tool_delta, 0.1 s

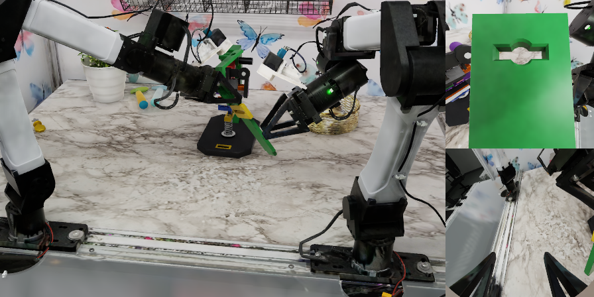R 83 434 867, -82 55 -14, 4 30 95, 74. L 16 429 1005, 85 48 22, 41 -33 -85, 36. Camera 617, 0 48 88, 100 0 0

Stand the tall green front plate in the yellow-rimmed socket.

R505505514497502500501 L516484493524493489489
